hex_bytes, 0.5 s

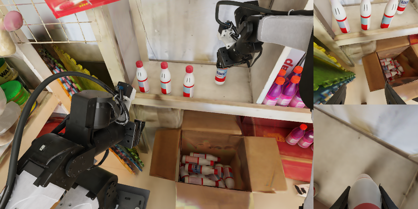R 206 461 565, -16 85 51, 96 1 29, 40. L -109 425 300, 30 64 71, 92 0 -39, 56. Camera 1043, -7 76 64, 100 10 0

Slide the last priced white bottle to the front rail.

7176ED73E5E37FFAFFAD4800800800800800800600
